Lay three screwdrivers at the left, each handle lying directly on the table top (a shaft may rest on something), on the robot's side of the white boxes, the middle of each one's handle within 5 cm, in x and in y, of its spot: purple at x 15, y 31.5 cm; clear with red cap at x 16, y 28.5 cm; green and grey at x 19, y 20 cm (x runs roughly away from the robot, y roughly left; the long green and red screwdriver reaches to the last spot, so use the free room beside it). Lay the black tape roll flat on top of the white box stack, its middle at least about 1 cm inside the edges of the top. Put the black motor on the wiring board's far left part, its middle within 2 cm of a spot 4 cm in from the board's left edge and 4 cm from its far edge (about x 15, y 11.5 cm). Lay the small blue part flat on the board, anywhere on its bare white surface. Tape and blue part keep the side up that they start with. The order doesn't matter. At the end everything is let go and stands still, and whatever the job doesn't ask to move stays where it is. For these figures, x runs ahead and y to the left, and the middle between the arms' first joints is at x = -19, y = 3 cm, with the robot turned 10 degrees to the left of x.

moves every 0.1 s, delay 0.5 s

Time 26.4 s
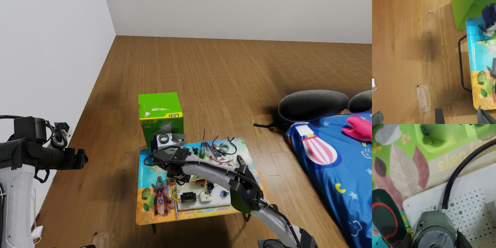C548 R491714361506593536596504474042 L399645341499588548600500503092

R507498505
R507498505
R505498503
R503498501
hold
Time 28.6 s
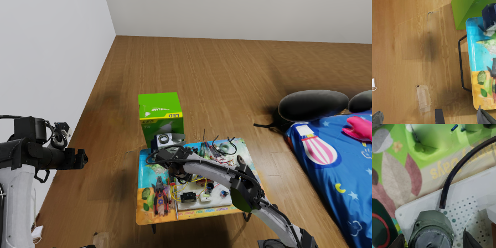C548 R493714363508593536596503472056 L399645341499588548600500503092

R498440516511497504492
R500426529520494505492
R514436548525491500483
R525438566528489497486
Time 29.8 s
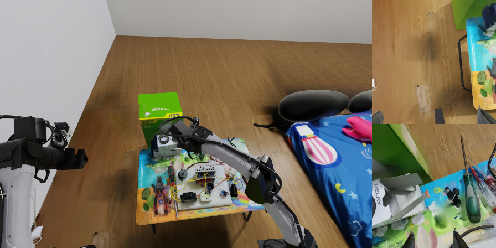C548 R503687393499577564597517481036 L399645341499588548600500503092

R500527495496495497500
R500522494496496497500
R499517495496497498500
R499516495496497498500
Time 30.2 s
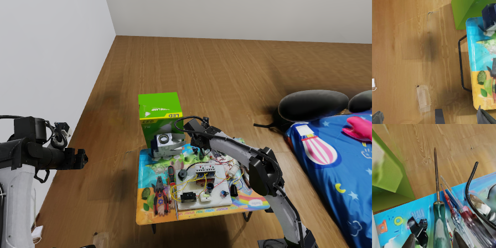C548 R518703404509578562598504482036 L399645341499588548600500503092

R499516495496497498500
R499516495496497498500
R500515496497498498500
R500513497497498498500
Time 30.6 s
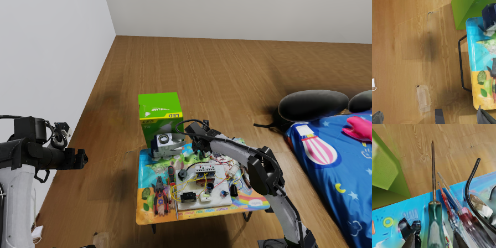C548 R518706404508578562599503483036 L399645341499588548600500503092

R500510498
R500505499
hold
hold
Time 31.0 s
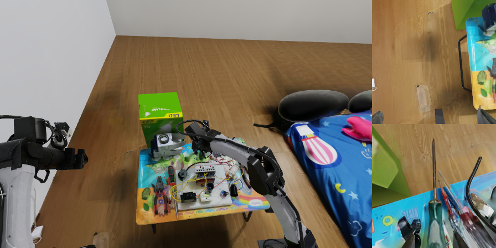C548 R518708403508579561599502485036 L399645341499588548600500503092

hold
hold
R500507498
R501516496499501501500
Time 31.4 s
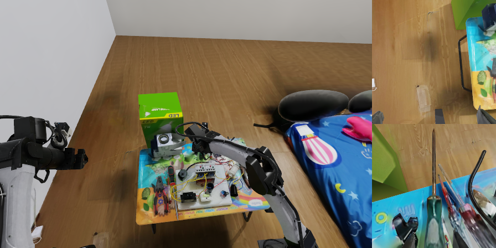C548 R518710402508580559599500486036 L399645341499588548600500503092

R502521495
R500521497
R500517498
R500514498
R500508499
R499503500
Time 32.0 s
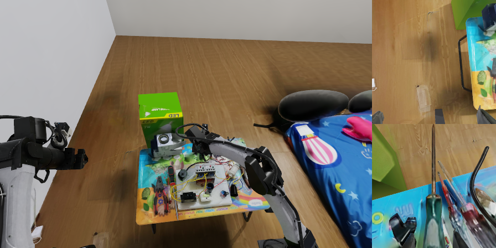C548 R519713402508580559599500486036 L399645341499588548600500503092

hold
hold
R500501500500501501465
R499501500500501501465
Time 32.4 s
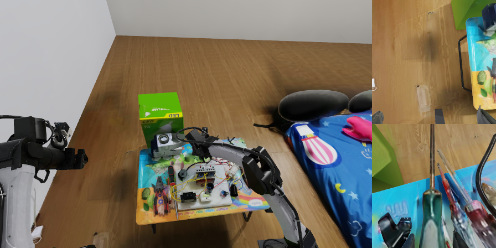C548 R519719402508581559599500486036 L399645341499588548600500503092

R500501499499501500472
R500501499499501500472
R500501500500501500472
R499477501501494501490
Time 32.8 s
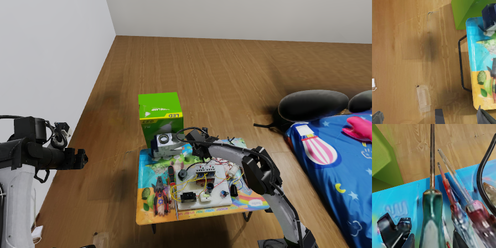C548 R519719402508581559599500486032 L399645341499588548600500503092

R498454501503488502490
R500429488503488502490
R501405475503490503490
R495384471507489505490
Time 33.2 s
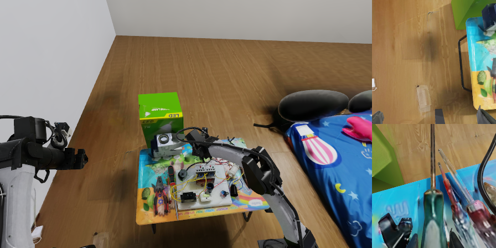C548 R519719402508581559599501486029 L399645341499588548600500503092

R487378469510486507490
R472390466509474506490
R462401465508465505490
R455429472506457503490
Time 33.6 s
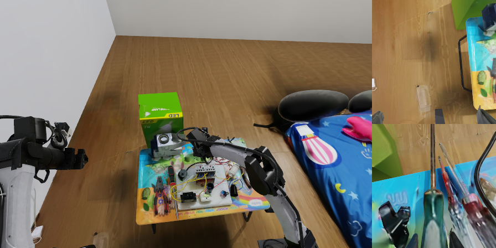C548 R521712397506584554600497493029 L399645341499588548600500503092

R452452476504452501490
R452469481504448501490
R450476483505446501490
R448489487505445502490
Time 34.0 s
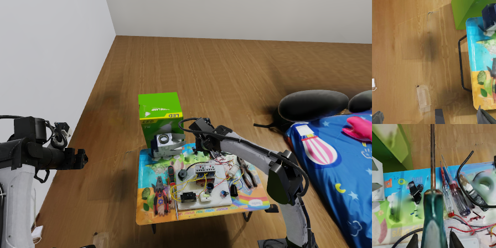C548 R518687388496582556600500507029 L399645341499588548600500503092

R448500491505445502490
R449517496504445502490
R451527499505445503490
R460542505505450504490
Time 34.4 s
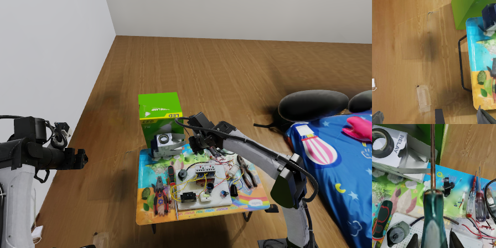C548 R506677381472583549588501548029 L399645341499588548600500503092

R466552509505455505490
R477552510504466506490
R486547510504475506490
R490527507505484507490
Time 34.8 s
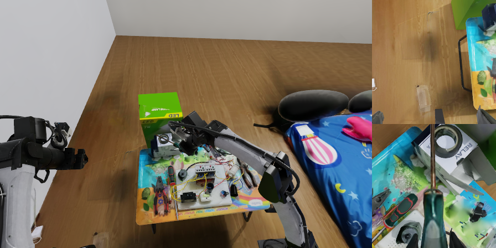C548 R488687379451584525548502588029 L399645341499588548600500503092

R492512506505490507490
R494503502503493506490
R496505498501494504490
R497502498501495503490
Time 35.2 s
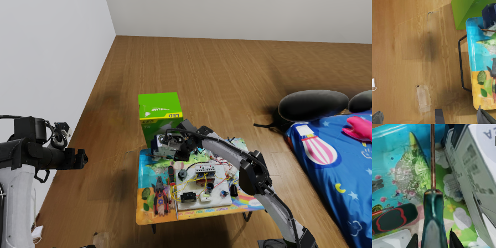C548 R482710382447585507519504598029 L399645341499588548600500503092

R498501497500496503490
R499499497500496502490
R499499497500496502490
R499498497500497502490
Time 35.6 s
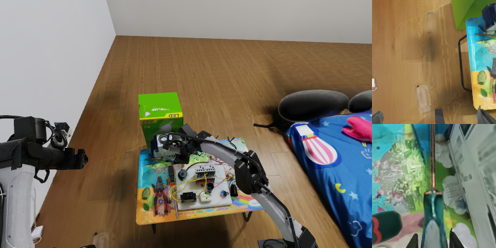C548 R481718384443582506511501599029 L399645341499588548600500503092

R499498497500497502490
R499498497500497501490
R500498498
R500497499
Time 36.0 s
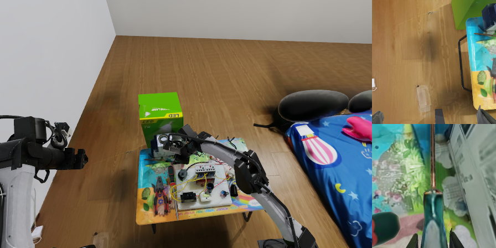C548 R480719384442582506511501599029 L399645341499588548600500503092

R500497499
R500498499
R500498499
R500498499
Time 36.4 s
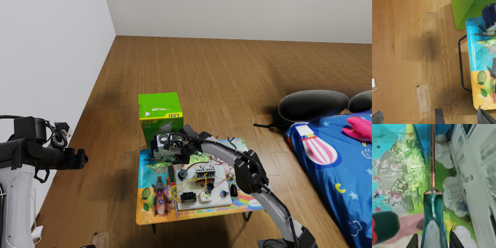C548 R481719384441581505509501600029 L399645341499588548600500503092

R500498500500500500514
R500498499500500500508
R500498500500500501506
R498496502
R498494503
R498493503
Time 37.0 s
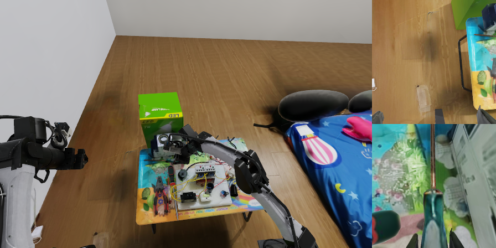C548 R481719384441581504508500600029 L399645341499588548600500503092

R498494503
R497477503
R496460504502500502500
R501430510504508504500
